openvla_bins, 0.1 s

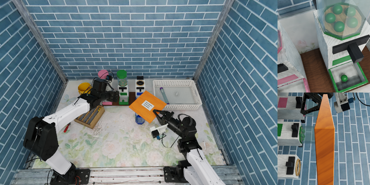R 90 101 724, -75 -52 41, -2 -61 -79, 6. L -177 -3 885, 23 -19 95, 95 26 -18, 91. Camera 867, 0 -64 -77

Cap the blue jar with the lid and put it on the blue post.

135 127 127 129 130 131 0 130 130 128 127 132 133 254
